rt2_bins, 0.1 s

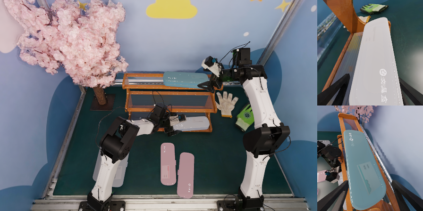R 502 -154 332, 47 71 -52, 88 -38 27, 92. L 425 -59 45, 32 -78 -55, -93 -16 -33, 92. Camera -117 72 877, 63 -2 -78, -1 -100 2

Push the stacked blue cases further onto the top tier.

0 128 128 128 128 128 128 0 128 128 128 128 128 128 1
